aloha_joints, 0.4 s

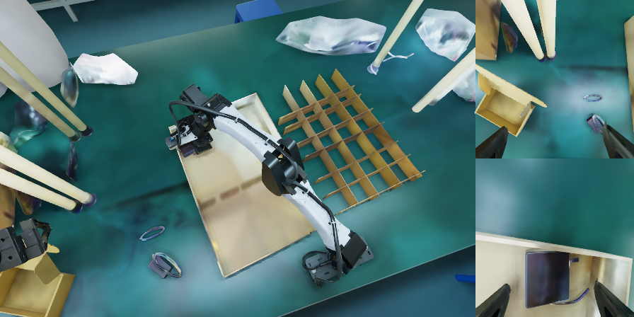R joints 25 157 150 -62 -21 -77, 521 -6 51, 17 48 -86, 93 20 30, 85. L joints 13 77 99 -84 7 11, 277 352 321, 49 -1 -87, 0 -100 1, 92. Camera 68 -15 819, 39 -15 -91, -36 -93 0
[0.219, 1.347, 1.730, -1.463, 0.127, 0.194, 1.00, 0.428, 2.738, 2.625, -1.076, -0.359, -1.351, 0.93]

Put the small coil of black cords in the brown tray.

[0.219, 1.347, 1.730, -1.463, 0.127, 0.194, 1.00, 0.461, 2.427, 2.314, -1.105, -0.354, -1.301, 0.86]
